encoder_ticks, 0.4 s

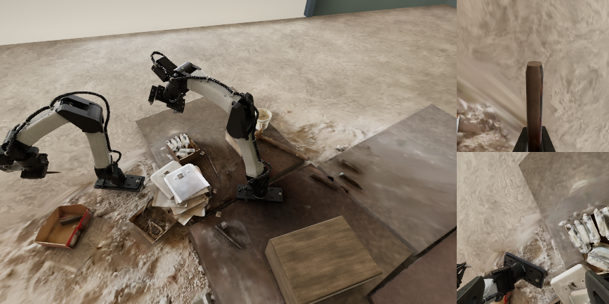R joints 64 110 123 -66 -2 57, 210 115 295, 25 55 -80, 19 -83 -52, 94. L joints 113 77 54 -53 19 6, -55 589 118, 20 34 -92, 94 20 28, 9. Camera -529 -233 887, 65 6 -75, 10 -99 0
2772,3298,3445,1302,2031,2702,94,3336,2929,2668,1449,2263,2115,9

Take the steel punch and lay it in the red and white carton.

2772,3298,3445,1302,2031,2702,94,3579,2998,2735,1397,2132,2162,0
